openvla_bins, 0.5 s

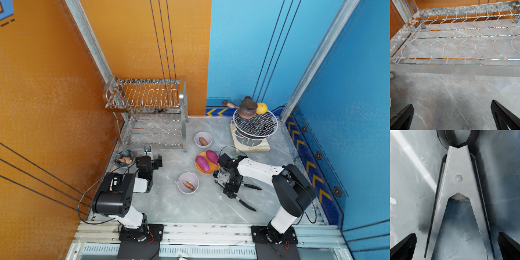R 205 315 891, 10 67 73, 46 -68 57, 95. L -263 154 972, -15 -42 89, 99 -2 15, 95. Camera 912, -1 -63 -77

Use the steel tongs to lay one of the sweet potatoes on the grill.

128 128 128 128 128 128 255 128 128 128 128 128 128 255
